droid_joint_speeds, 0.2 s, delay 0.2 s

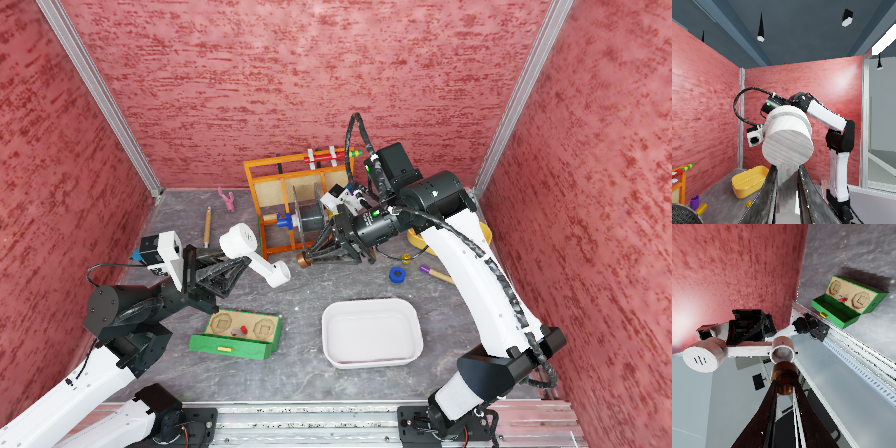R joints 29 90 116 -85 -59 36, 189 -29 408, -19 87 -46, 8 -45 -89, 16. L joints -33 44 36 42 37 -24, 162 81 445, 23 -87 44, -97 -24 4, 18. Camera -131 -60 883, 63 -1 -77, -1 -100 0

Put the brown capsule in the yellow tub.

[0.00, -0.01, -0.02, 0.03, 0.00, 0.02, 0.98, 0.00, 0.00, 0.00, 0.00, 0.01, 0.00, 0.97]
